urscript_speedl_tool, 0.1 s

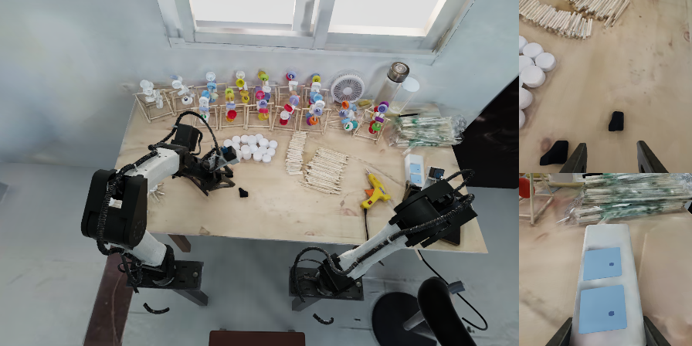R 524 912 447, 15 47 87, 98 2 -19, 51. L -84 842 433, 74 67 5, 18 -12 -98, 41. Camera 934, 1 88 47, 100 -1 0

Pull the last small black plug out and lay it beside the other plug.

speedl(in_tool([0.007, 0.003, -0.001, -0.01, 0.01, -0.02]), a=5) # right
rq_move(77) # right
speedl(in_tool([-0.004, 0.002, 0.007, -0.04, -0.02, -0.01]), a=5) # left
rq_move(140) # left
